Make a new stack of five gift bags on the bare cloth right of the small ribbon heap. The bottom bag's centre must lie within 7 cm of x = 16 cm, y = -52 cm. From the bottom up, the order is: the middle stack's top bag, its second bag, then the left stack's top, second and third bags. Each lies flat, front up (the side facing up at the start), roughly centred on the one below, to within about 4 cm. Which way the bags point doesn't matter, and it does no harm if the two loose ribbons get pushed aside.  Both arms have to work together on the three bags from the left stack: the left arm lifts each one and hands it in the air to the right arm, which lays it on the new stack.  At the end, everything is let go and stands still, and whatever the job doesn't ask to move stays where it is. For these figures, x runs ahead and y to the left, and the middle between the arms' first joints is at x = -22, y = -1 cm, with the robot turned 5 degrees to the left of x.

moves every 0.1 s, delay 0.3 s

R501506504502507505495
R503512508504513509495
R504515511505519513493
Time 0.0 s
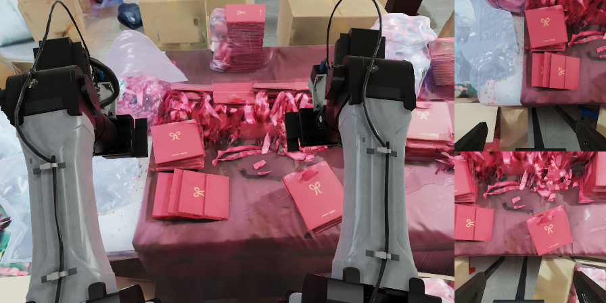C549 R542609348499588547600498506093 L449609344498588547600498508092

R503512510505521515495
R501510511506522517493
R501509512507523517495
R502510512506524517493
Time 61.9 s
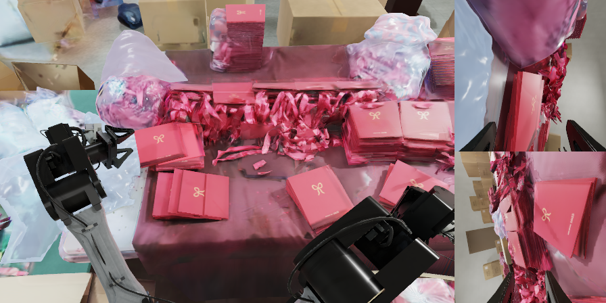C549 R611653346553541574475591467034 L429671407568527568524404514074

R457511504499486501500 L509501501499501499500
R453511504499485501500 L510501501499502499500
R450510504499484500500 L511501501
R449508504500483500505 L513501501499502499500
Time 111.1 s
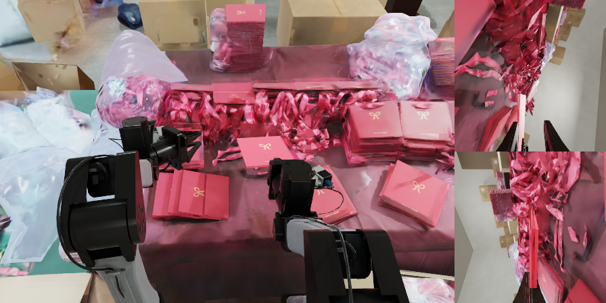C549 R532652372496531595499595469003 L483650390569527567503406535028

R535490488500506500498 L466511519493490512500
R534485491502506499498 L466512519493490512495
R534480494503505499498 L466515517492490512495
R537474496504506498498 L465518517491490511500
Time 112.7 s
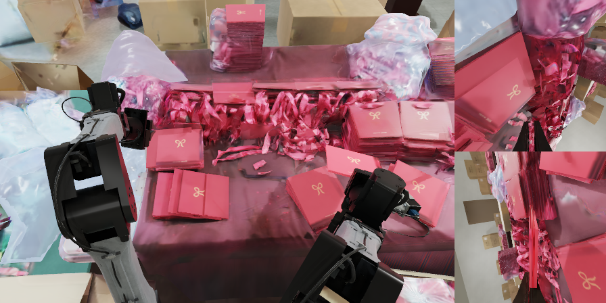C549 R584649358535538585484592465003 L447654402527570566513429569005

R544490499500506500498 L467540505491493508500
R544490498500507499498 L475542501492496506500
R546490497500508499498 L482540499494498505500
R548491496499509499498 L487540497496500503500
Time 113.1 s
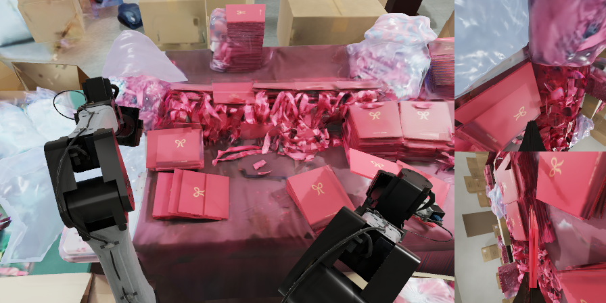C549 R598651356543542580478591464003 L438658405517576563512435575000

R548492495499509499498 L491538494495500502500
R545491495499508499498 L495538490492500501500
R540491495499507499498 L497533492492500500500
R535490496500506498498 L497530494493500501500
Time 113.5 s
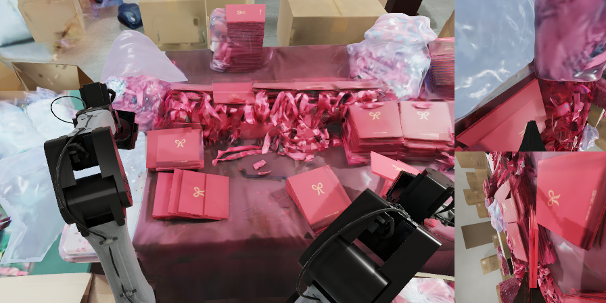C549 R609652355548544576474590464003 L433662406512576564513435575000

R529490497500505498498 L497530494493499500500
R523494499500504498498 L497530494493499500500
R519496500501503497498 L498525494494499500500
R517497500501503497498 L498515496496499501500
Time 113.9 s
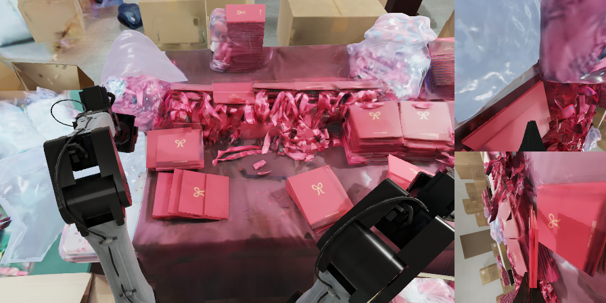C549 R620653354553547571470588464003 L433665405512577563513436575000

R517497500502503497498 L498505498
R516497500502503498498
R516498500501503498498
R515498499501503498498
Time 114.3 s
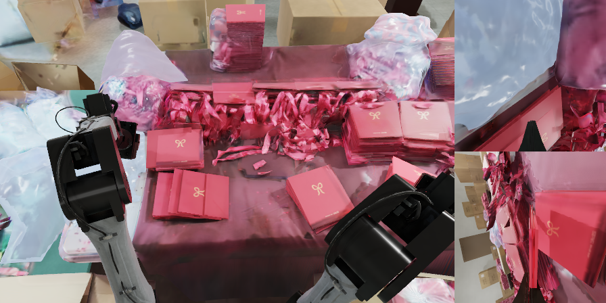C549 R623655354554547569470588464003 L432671404512580559513440579000

R515494499502502498498
R513492499502502498498
R512491499502502498498
R511490500502501498498
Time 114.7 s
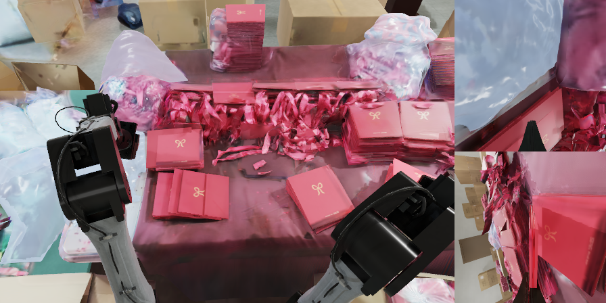C549 R624658354555547569470588464003 L432672404511580559513440579000

R511490500502501498498
R511490500502502498498
R509491501
R506493501
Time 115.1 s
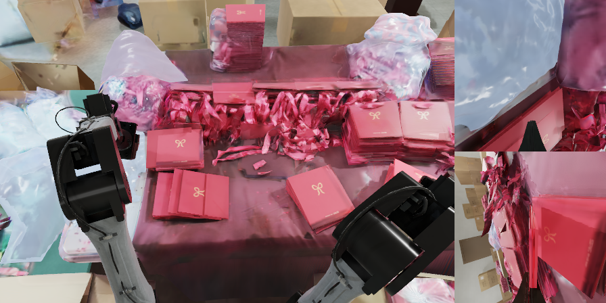C549 R625658354556547568470588464003 L432672404511580558513441579000

R504496500
R502498499
hold
hold
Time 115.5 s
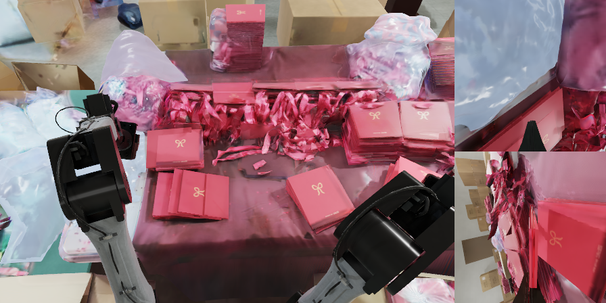C549 R627656354557545569471589465003 L432672404511580558513441579000

hold
R500511500500499500514 L503507501
R499522499500498500500 L506514502
R496530496 L505521501
R489535493498498504495 L503526500
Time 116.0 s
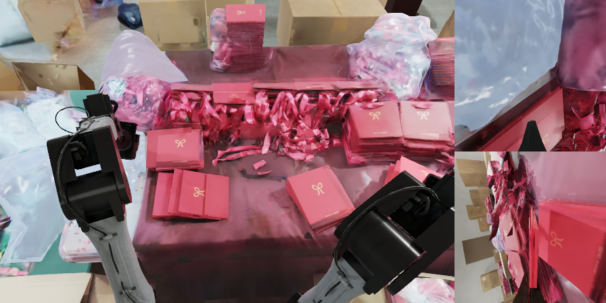C549 R628655354558544569472590466004 L432672404511580559513440579000

R485539492497498505500 L508513501500500500500
R484541492497497505504 L513497502501500501500
R485542493497497505510 L517490505
R485542494497497505507 L520487506
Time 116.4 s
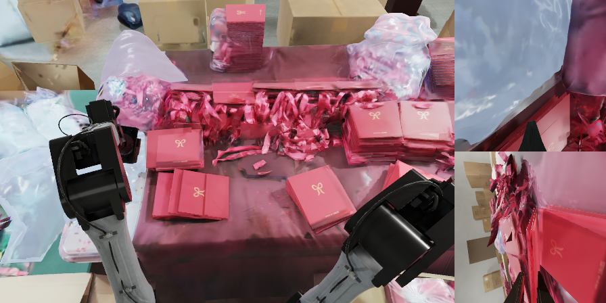C549 R630659354560541569474591468012 L432677404511580560513439578000

R482524491498497504500 L519486506503500500500
R478507486498497503500 L518485505504499500500
R474492481499497502506 L517483505504499500500
R473480479500497500506 L519482505504499501500
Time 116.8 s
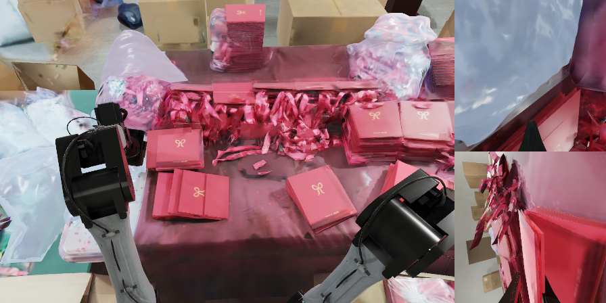C549 R629667353560541569473591468020 L436679404511581558514441579000

R478469485500497498509 L509473508505499501500
R482465491500496498507 L499466510506499501500
R486461494500496497500 L491461511507499501500
R490468496501496496500 L490459514509500501500
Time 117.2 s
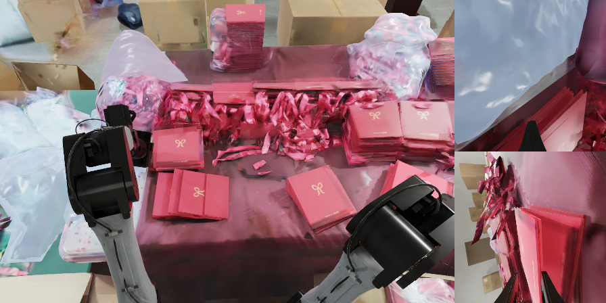C549 R625664347559543568471590468027 L441681404511581558514441580000

R490457494502497495512 L488438512510500502514
R486447491501497496512 L487421507509500502510
R488453494502497495523 L491425510510501502521
R489464493501497495517 L492430502512502502514
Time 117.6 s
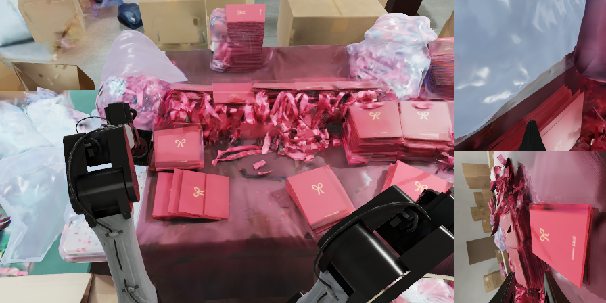C549 R622655344559543568471590468034 L441680403511582557513442581002

R484488488498497502508 L495445485509503500508
R482498486497498504500 L496458478506503499500
R487493493499497500500 L496457476507503499518
R490495499499496499500 L498459478507504499517
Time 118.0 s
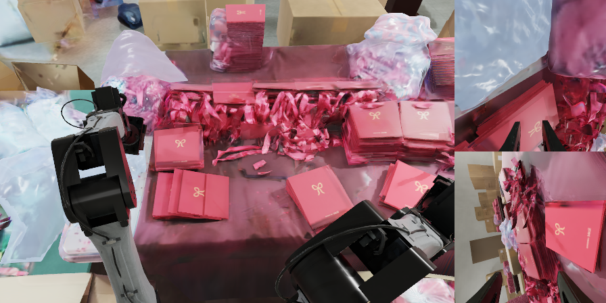C549 R620642342561541568473591469059 L438666403510580559513440579024

R491500500499496500500 L499460479507504499508
R493499501499497499500 L499462483507504499500
R493498501500497499500 L500467485507504499518
R493498501500497499500 L501472487506504499518
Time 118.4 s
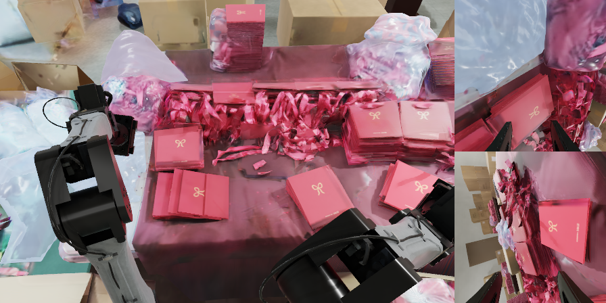C549 R618642338559545567469589467059 L435657396511578561512438577042

R494499501500497499500 L501476488505504499509
R495501500 L502477490505503499500
R496504500 L502478491505503499500
R497505499 L502478491505503499500
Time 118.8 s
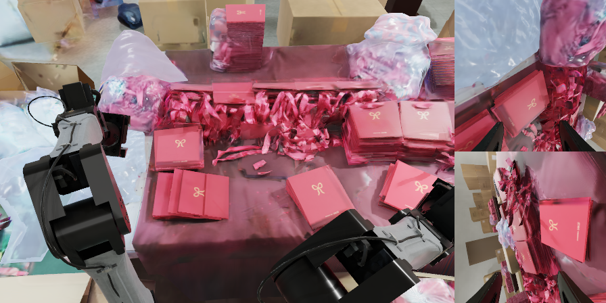C549 R617641338559544568470590467059 L432650391512576564513435575059

R497505499 L502478491505503499500
R498506499 L502478491505503499500
R498505499 L503480493504503500500
R499504499 L504482495504502500500
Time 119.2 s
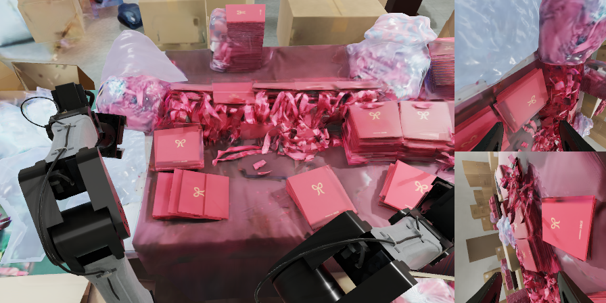C549 R616640339558544569472590467059 L431648388513575565513434574059

L504483497504502500500
L504483497504502500500
L504483498504502500500
L504483498504502500500
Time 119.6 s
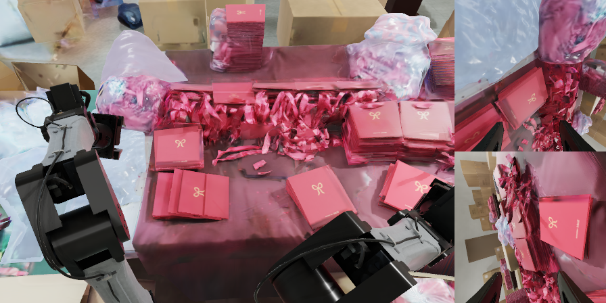C549 R616642338557545569471590466059 L431647387514574565513433573059

L503486498503502500500
L502491499
L500496500
L500498502
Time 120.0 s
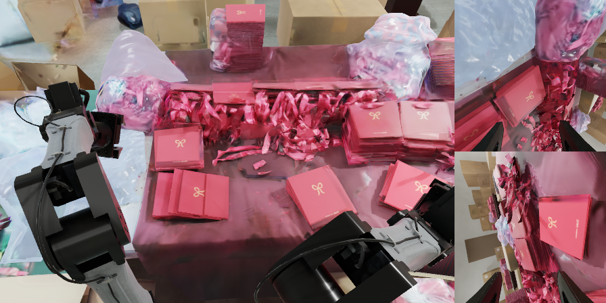C549 R616642338557545569471589466059 L432644386515573567514432572059

L499497502
L499498502
L499497502
L499498502
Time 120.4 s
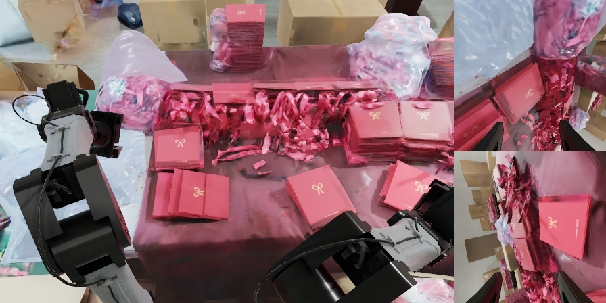C549 R616642338557545569471589466059 L432643386516573567514431571059

L499497502
L499497502
L499498502
hold
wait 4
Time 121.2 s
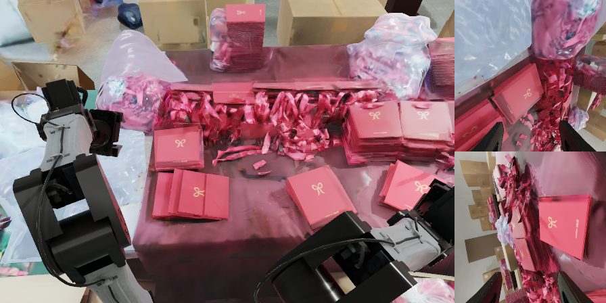C549 R616642338557545569471589466059 L432643386516572567514431571059

hold
hold
hold
hold
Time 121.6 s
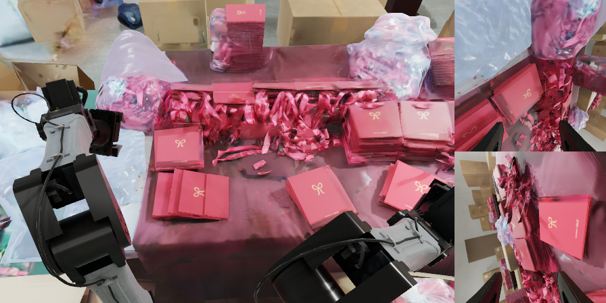C549 R616642338557545569471589466059 L432642386516572567514431571059

hold
hold
hold
hold
